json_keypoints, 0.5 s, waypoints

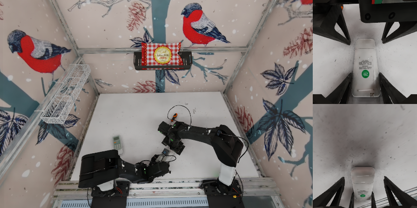R 214 -50 31, 0 -1 -100, -60 -80 1, 84. L 148 6 16, 60 -47 -65, -62 -78 -1, 58. Camera -117 55 875, 64 -1 -77, -1 -100 0
{"right": {"points": [214.3, -48.8, 150.8, 245.3, -8.5, 30.4, 182.7, -91.1, 31.2]}, "left": {"points": [75.3, 62.6, 93.9, 123.4, -24.1, 15.9, 171.6, 36.7, 16.7]}}

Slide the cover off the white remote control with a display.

{"right": {"points": [215.5, -47.8, 141.6, 241.8, -13.9, 21.3, 188.8, -83.6, 21.9]}, "left": {"points": [75.3, 62.5, 93.9, 123.6, -24.0, 16.0, 171.5, 36.5, 16.8]}}
